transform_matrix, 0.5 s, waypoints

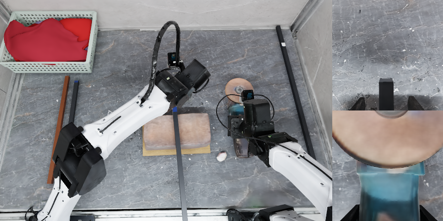R 323 -274 44, 56 -6 -83, 0 -100 7, 64. L 415 -43 103, 52 4 -86, 6 -100 -1, 50. Camera 71 -14 781, 37 -1 -93, -2 -100 0
right matrix: 0.830 0.004 0.558 0.323 0.045 -0.997 -0.059 -0.274 0.556 0.074 -0.828 0.044; gripper: 0.064
left matrix: 0.854 0.059 0.517 0.415 0.047 -0.998 0.036 -0.043 0.518 -0.006 -0.855 0.103; gripper: 0.050

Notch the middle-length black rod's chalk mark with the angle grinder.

right matrix: 0.808 -0.024 0.589 0.332 0.013 -0.998 -0.058 -0.274 0.589 0.055 -0.806 0.044; gripper: 0.094
left gripper: 0.046
